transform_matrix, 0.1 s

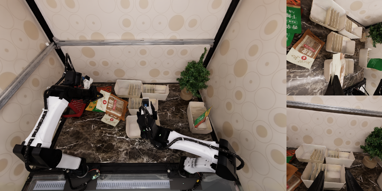R 283 -84 316, 100 -4 -7, -3 -99 12, 36. L 344 191 311, 48 -50 -72, 7 -80 60, 0. Camera -123 -58 889, 63 0 -78, 0 -100 0
right matrix: 0.078 -0.034 0.996 0.283 0.115 -0.992 -0.042 -0.084 0.990 0.118 -0.074 0.316; gripper: 0.036
left matrix: 0.875 0.067 0.479 0.344 0.334 -0.800 -0.499 0.191 0.350 0.597 -0.722 0.311; gripper: 0.000

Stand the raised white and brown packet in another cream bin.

right matrix: 0.041 -0.005 0.999 0.272 0.091 -0.996 -0.009 -0.059 0.995 0.092 -0.041 0.330
left matrix: 0.842 0.118 0.527 0.363 0.394 -0.801 -0.451 0.169 0.368 0.587 -0.721 0.324
